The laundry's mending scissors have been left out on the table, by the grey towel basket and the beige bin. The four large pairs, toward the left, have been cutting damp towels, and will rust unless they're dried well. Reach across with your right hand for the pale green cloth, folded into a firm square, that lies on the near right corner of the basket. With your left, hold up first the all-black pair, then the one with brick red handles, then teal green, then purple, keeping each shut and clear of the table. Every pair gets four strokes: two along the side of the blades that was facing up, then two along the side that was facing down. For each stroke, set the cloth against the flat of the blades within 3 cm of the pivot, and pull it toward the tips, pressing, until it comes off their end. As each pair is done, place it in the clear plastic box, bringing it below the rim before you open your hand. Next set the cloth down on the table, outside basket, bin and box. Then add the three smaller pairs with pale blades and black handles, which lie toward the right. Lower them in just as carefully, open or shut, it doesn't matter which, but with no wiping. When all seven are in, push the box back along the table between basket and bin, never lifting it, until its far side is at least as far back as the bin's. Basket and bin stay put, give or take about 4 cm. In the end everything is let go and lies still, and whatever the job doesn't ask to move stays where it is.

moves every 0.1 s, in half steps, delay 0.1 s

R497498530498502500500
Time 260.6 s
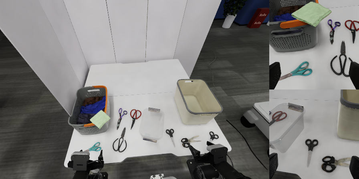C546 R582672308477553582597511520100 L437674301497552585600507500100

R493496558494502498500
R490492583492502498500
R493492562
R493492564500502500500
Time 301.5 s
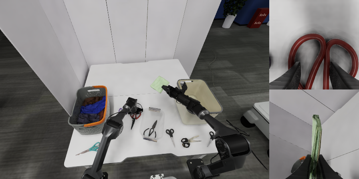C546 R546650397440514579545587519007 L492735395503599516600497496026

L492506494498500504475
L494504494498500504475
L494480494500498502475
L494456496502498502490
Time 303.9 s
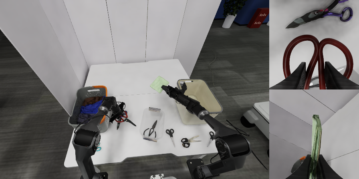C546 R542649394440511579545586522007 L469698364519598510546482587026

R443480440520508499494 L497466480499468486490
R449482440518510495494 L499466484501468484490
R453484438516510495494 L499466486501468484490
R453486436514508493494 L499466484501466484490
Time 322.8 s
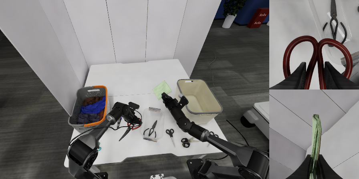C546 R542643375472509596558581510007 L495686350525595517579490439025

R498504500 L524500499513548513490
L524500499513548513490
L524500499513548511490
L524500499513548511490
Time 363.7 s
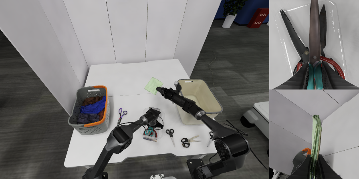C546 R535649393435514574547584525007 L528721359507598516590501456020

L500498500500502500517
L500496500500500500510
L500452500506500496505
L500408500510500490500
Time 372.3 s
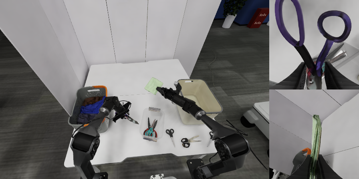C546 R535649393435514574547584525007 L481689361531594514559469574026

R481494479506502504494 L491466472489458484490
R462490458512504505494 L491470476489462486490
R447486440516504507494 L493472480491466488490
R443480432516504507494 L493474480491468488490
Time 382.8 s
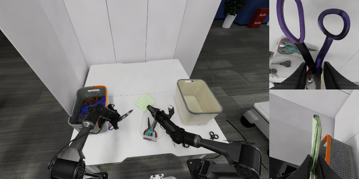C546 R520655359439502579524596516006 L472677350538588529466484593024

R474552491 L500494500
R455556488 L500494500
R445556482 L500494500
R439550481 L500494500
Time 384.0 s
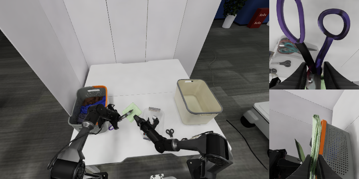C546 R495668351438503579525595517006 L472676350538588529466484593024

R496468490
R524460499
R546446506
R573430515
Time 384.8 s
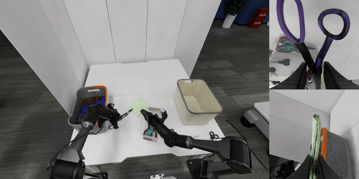C546 R510657355439506579528595514006 L472675351539587531465483592024

R530462503506498504494 L500506496
R524470501 L500506498
R522478501
R520490501
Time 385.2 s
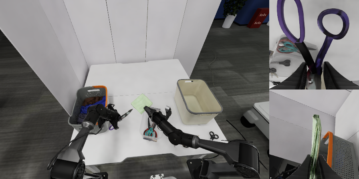C546 R513651356438502579524596517006 L472676350539587529466484593024

R518496503
R518496503
R516500501
R512502499
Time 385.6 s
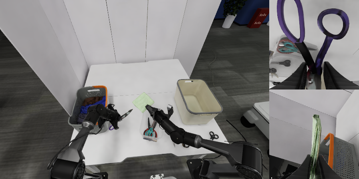C546 R515649357438501579524596517006 L472676350539587529466484593024

R508504498
R506506498
R506506498
R506506498
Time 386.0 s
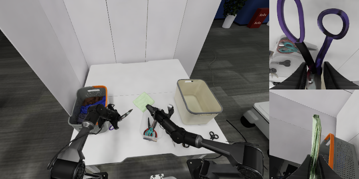C546 R516649357438502578524596517006 L472676350539587529466484593024

R504506498
R502504498
hold
hold
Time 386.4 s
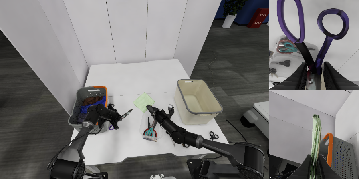C546 R516650356438503578525595517006 L472676350539587529466484593024

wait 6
L516500503502514506490
L530504507507528512490
L542508510509538516490
L544512510509542520490
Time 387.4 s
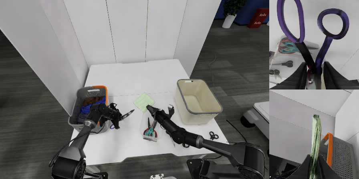C546 R516650356438503578525595517006 L476676351538588528477480595023

L544514510511544520490
L544514510511544520490
R525498521502508498494 L540512508511540518490
R548496540504518494494 L536510508509534516490
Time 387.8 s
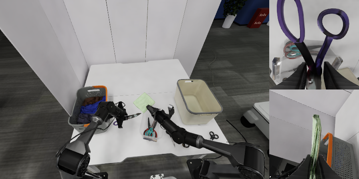C546 R517650357439503579526595517006 L484678353535590524503473596023

R562494549506522492494 L530508507509530514490
R566492551506524490494 L528508507509528514490
R570492553504524490494 L530510507509530514490
R568492551504524492494 L530510507509528514490
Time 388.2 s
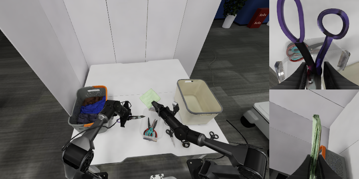C546 R528650365449503586534592517006 L489680354533592523521469593023

R568488551506524492494 L530510507509530512490
R568484553506524492494 L530510507509530514490
R566484551506524492494 L530510507509528514490
R568486551504524492494 L530510507509528514490
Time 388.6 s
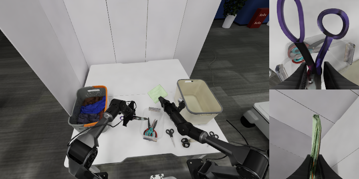C546 R540648374462503592542590515006 L495681356530593522538467587023

R570488553504524492494 L530510507511530514490
R566492553504524492494 L530508507511530512490
R542498536502516494494 L536510508513534513490
R517500521500508498494 L544510510515536515490
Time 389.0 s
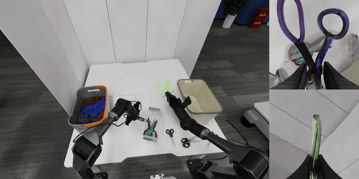C546 R551647381473503596549587511006 L501683357528593522554465577023

R504498510 L549512512515540517490
R500498508 L551514512517542519490
R500498508 L548514510517542519490
R502498508 L548514510517542519490
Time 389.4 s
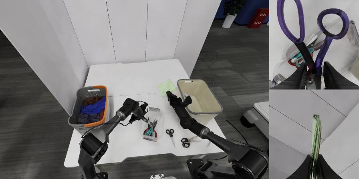C546 R551647382474503597549586511006 L510685358524594524573466559023

R502498506 L548512510517542519490
L550512510517542519490
L550512508517542519490
L550512508517542519490
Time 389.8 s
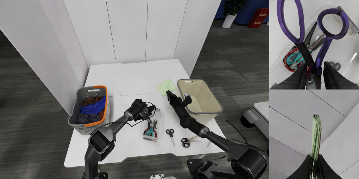C546 R551647382475503597549587510006 L519688360521594527588469537023

L548514508517540521490
L548512508519540521490
L542516506517536519490
L536516506513532517490
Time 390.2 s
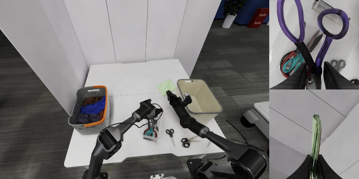C546 R552647382475503597548587510006 L527691361518593532596477514023

L524524505509524514490
L516530503505518512490
L506550504499510512490
L502566504495506512490
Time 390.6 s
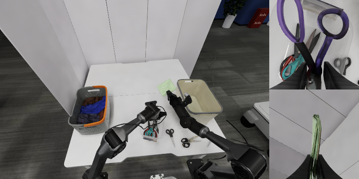C546 R552647382475503597548587510006 L531696361514594531599484503023

L500576504493504512490
L498572504492502510490
L500562504494502508490
L500536506
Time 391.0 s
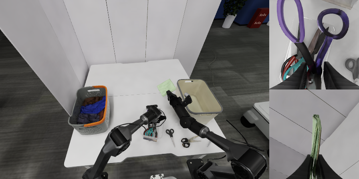C546 R552647382475503597548587510006 L530709360507596525600492502023

L500528506498502502490
L500524506
L500526506500500502490
L500524506498500502490
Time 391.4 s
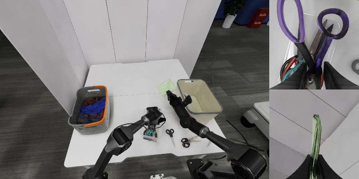C546 R552647382475503597548587510006 L530714360506597524600494502023

L498524504
L498518506
L498514506500500500490
L498516506498500500490
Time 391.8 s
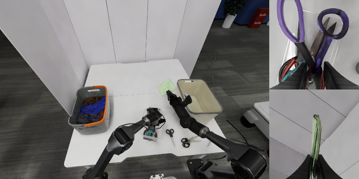C546 R552647382475503597548587510006 L530717360504597523600496502023

L496516504
L498510506
L498502506
L500500506
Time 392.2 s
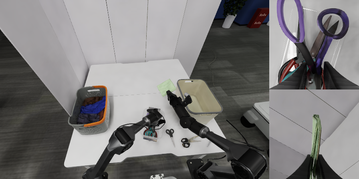C546 R552647382475503597548587510006 L530720360503598521600497501023

L500500506
L500498506
L500498506
L500498504
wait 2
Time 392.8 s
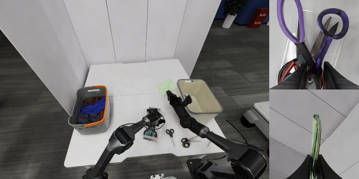C546 R552647382475503597548587510006 L530720361504597522600496501023

hold
hold
L498500498500500502514
L498502500500500502509
L500498500500500502516
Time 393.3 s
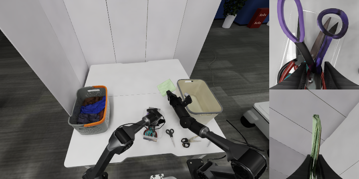C546 R552647382475503597548587510006 L530720361504597522600496501032

L498496500500498500510
L498466500504498498505
L500436500508500494500
L498414500510500490500
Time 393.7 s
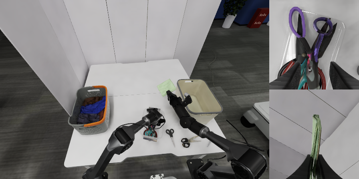C546 R552647382475503597548587510006 L530716361506597524600494501041

L496438498506500494500
L478446491504500498500
L461448486500500500500
L455442484500500500500
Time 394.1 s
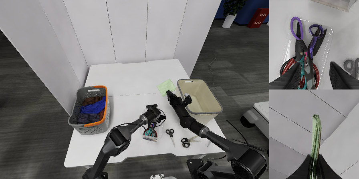C546 R552647382475503597548587510006 L529704361511595528599489500041

R476514511494494500494 L441450483496500500500
R453528522486488501494 L427466477494500502500
R433540529482484503494 L417480474490502504500
R445536516484486501494 L441490481492502504500
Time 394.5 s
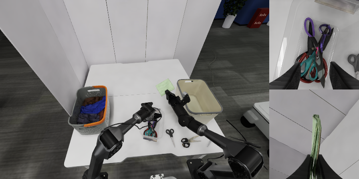C546 R548649386473507596546588507006 L518696358511596527599489501041

R441536515484484499494 L443488481494502502500
R433538517484484499494 L435488477494502502500
R423544521480482501494 L423484471494500502500
R442536511486484501494 L445488482
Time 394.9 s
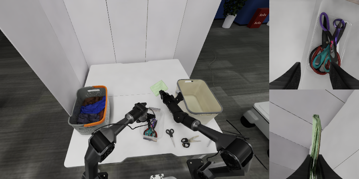C546 R538655390466514593545589503006 L507693355510597524599490501041

R442538511484484501494 L445488482
R435540513484484501494 L439488479498500498500
R423546517480484501494 L427486473
R442536509486486499494 L447488484
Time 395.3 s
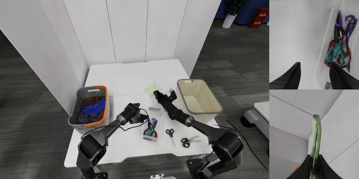C546 R529661394460521589543590498006 L496691352510597523599489501041

R442538507484486499494 L447490482
R436540509482486501494 L441490479
R425546513480484501494 L427488473500500498500
R442536505486488501494 L449492482
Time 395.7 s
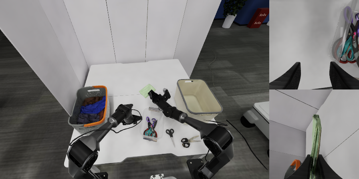C546 R520667397455528584542590492006 L485688348511597523599489502041

R442538503486488501494 L449494480502498500500
R436540505484488501494 L441494475502498500500
R426546509480486501494 L427492469504498500500
R444536500486488499494 L449494478
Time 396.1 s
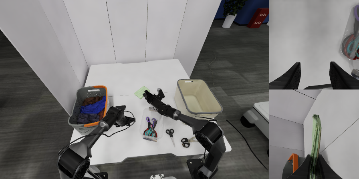C546 R511674400450534580542590488006 L475687344511596524599488503041

R444538500484490501494 L451494478504498498500
R438542503482492501494 L443496473506496498500
R426548505480490501494 L428494467508496500500
R446538498484492501494 L449496478
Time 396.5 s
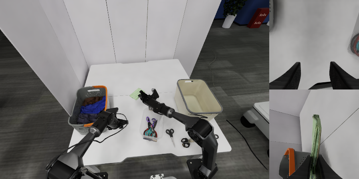C546 R502680402447540575541589482006 L465685340511595528599487505041

R444540497484492499494 L451498476506496502500
R440542501484488503494 L443498471508494502500
R450530498488490501494 L457500476506496500500
R467518489490496496494 L479500487
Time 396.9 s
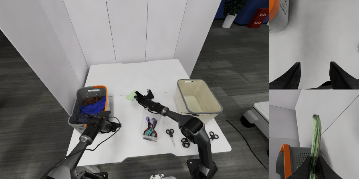C546 R495687404443544570540589477006 L455684335509594532599488508041

R460524492488498497494 L471500483504498500500
R466516494490498496494 L475500487
R452532496488498497494 L457502476508496504500
R444548497486498497494 L444502466512494505500
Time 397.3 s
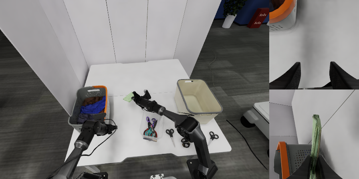C546 R490690405443547567541587473006 L451684333508593535599488509041

R434556499482498499494 L432502457514492505500
R452544494486496497494 L453500472510494504500
R456546494486498497494 L455502470510494508500
R450548496486500499494 L448502464514490509500
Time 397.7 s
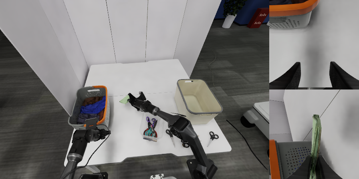C546 R481699406443552563541585466006 L441684326504591542599490513041

R442556499482500499494 L436502453517488511500
R446564494484500497494 L434502451517486517500
R458564492488500497494 L444502456515486517500
R468552493490500498494 L452502462513488515500
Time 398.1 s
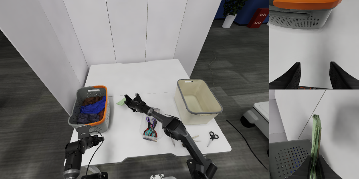C546 R473709407443557560539582459006 L431684318493586551598495520041

R476540495494500496494 L459502470511490514500
R482530497 L475502483506496510500
R486524497 L492502494
R488522497
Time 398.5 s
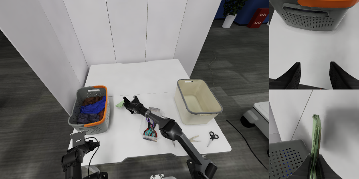C546 R471715408444558559539581457006 L425684314485582555597501524041

R490520494
R490518494
R490514494
R490514494
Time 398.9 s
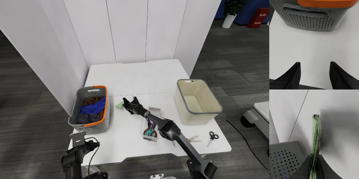C546 R470719409444558559539581457006 L425684314485582556597501525041

R490514494
R492508492
R494504490
R496500490
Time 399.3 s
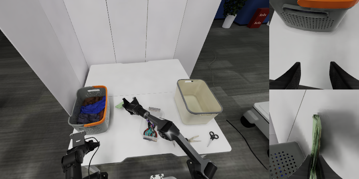C546 R469721410444558559539581457006 L425684314485582556597501525041

R495500488
R495500488
R495500488
R496500490
R498500492
R500500496
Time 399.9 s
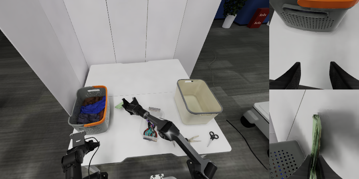C546 R468720409444559558540581457006 L425684314485582556597501525041

hold
hold
hold
hold
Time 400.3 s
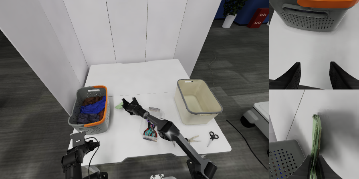C546 R468720408444559558540581457006 L425684314485582556597501525041

R502506500500500500520
R502510498500500500520
R502514498500500502533
R500510502502500504521
R496502504504500504528
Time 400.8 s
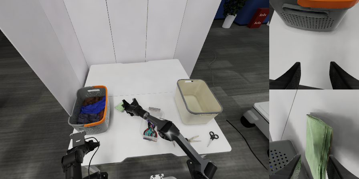C546 R470725407445562557542579455044 L425684314485582556597501525041

R496498504504500504519
R498498504504500506529
R498500502504500504522
R506496496504500504510
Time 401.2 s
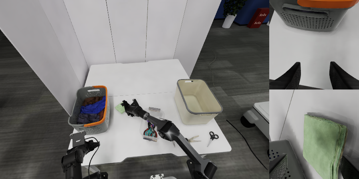C546 R470726407445561557542579456083 L425684314485582556597501525041

R513490487
R527482473
R536472462
R531430467
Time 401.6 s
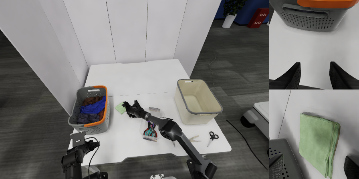C546 R475725402446562557542578455084 L425684314485582556597501525041

R517388473504498504500
R516366465506490496500
R526366451505484488500
R552392444505480478500
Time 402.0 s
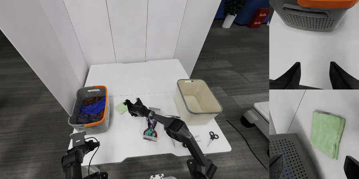C546 R479705396445562556546579459084 L425684314485582556597501525041

R574414445503480470500
R582440456503482470495
R585458468503486474495
R585468480503488476500
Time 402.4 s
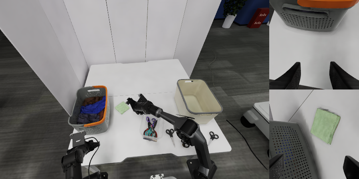C546 R490692387449569551563570467080 L425684314485582556597501525041

R560482489501494484500
R560486489501494486500
R567486487501492484500
R581484484501490480500
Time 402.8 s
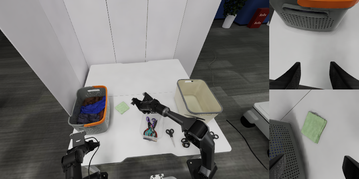C546 R501689383454574549572563471080 L425684314485582556597501525041

R560486491501494486500
R560490489501494486500
R567496485499494482500
R583496480499492478500
